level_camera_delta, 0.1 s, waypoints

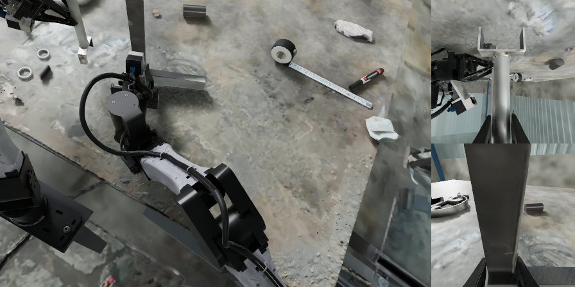R -83 646 464, 3 8 100, 100 2 -3, 30. L -218 545 504, 77 63 -4, 3 2 100, 20. Camera 716, 14 91 40, 99 -15 0

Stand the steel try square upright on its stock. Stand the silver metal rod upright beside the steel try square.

R503514500498500498470 L500500500501501500480
